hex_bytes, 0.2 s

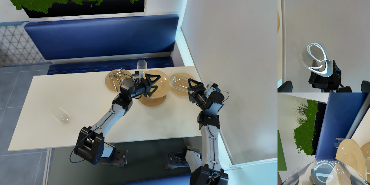R 280 685 452, -32 15 93, 23 97 -8, 71. L 99 671 458, 89 4 45, 3 -100 4, 92. Camera 1003, 0 86 51, 100 0 0

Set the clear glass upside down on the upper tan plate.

77D7938588C27D38B2AC77FD7FF7F78047F57FE015
